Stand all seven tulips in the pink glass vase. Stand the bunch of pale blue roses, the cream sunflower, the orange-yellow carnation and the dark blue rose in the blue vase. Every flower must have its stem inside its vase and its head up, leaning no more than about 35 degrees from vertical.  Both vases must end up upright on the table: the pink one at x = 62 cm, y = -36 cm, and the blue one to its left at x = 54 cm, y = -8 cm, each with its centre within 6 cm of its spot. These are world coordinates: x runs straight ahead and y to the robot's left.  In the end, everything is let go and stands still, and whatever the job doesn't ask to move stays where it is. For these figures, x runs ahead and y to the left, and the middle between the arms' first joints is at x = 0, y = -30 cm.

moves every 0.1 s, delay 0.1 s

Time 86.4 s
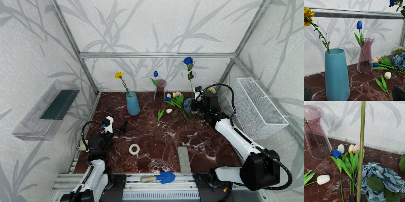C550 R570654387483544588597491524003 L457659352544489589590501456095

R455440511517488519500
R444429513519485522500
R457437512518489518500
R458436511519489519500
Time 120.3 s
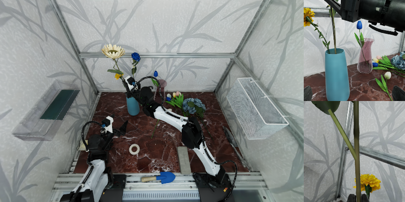C550 R460626396430476567571484568004 L457659352544489589590501456095

R495563517491502492500
R495561516492502493500
R495561515492502493500
R495562515492502493500
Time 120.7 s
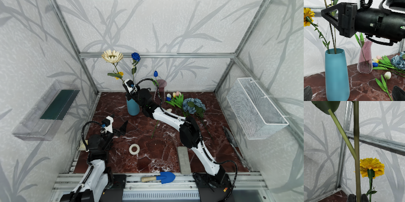C550 R459635399430483569571484569004 L457659352544489589590501456095

R496559514493502493500
R497552513493502494500
R498548512494502495500
R499546511494502495500
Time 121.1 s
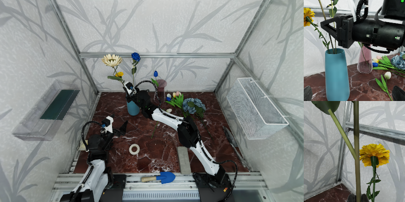C550 R458642400430487570571484569004 L457659352544489589590501456095

R499545511495502495500
R499545511495502495500
R498547511494501495500
R499545511495501495500
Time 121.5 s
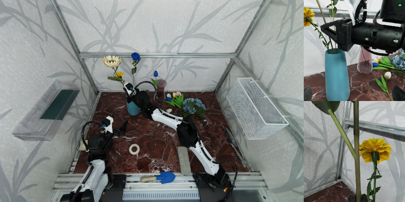C550 R457644401430489570571484568004 L457659352544489589590501456095

R499541510495501496523
R499537509496501496523
R499535508496501497513
R499535508496501497500
